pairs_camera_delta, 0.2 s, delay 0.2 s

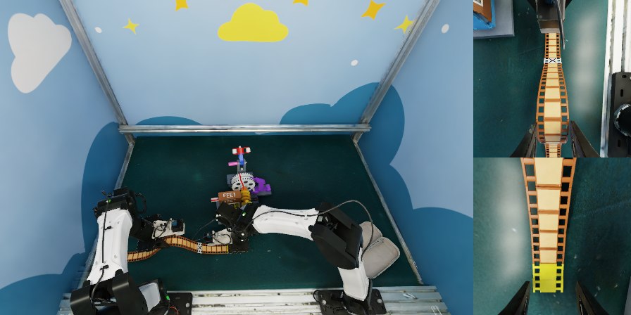R -14 320 875, -23 62 75, -11 -78 61, 50. L -226 267 771, 43 53 74, 9 78 -61, 34. Camera 906, 2 -63 -78

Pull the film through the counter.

R: position x=+7 y=+8 z=+5 rotation rx=-0.8 ry=+1.1 rz=-0.4 grip=+1 | L: position x=+0 y=+0 z=+0 rotation rx=+0.1 ry=+0.0 rz=+0.0 grip=-34
